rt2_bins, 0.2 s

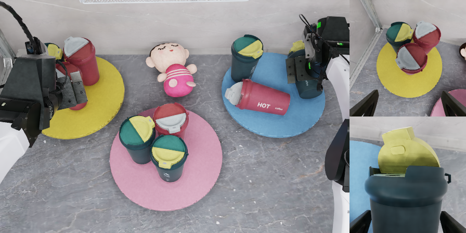R 609 -358 83, 49 -6 -87, 6 -99 10, 93. L 445 289 236, 72 19 -67, 27 -96 1, 93. Camera -4 -6 866, 51 3 -86, 1 -100 -2

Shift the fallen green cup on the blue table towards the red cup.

0 131 128 123 128 128 128 0 128 128 128 128 128 128 0
